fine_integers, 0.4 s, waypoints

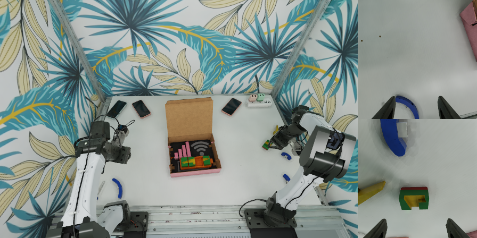R 334 -421 70, 17 17 -97, -68 73 1, 72. L 233 310 171, 40 -12 -91, -26 -96 1, 52. Camera -128 65 859, 62 0 -78, -2 -100 -2
33398,-42113,6973,-10653,27184,1382,7186,23300,30989,17091,29828,-3969,6475,5243

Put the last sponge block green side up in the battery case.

34172,-42207,6581,-10571,26922,1342,7198,23307,30977,17101,29821,-3979,6478,5188
